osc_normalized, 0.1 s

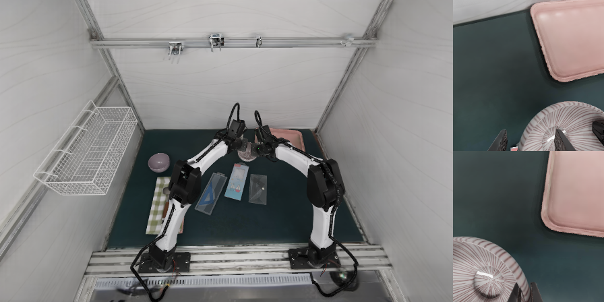R 490 -118 118, 59 10 -80, 2 -99 -11, 7. L 518 -34 144, 59 -35 -73, -39 -91 12, 40. Camera -136 63 877, 64 -2 -77, -2 -100 0

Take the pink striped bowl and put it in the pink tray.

[0.006, -0.013, 0.000, 0.000, 0.004, -0.005, 0.98, -0.054, 0.091, 0.086, 0.001, -0.012, 0.045, 0.11]
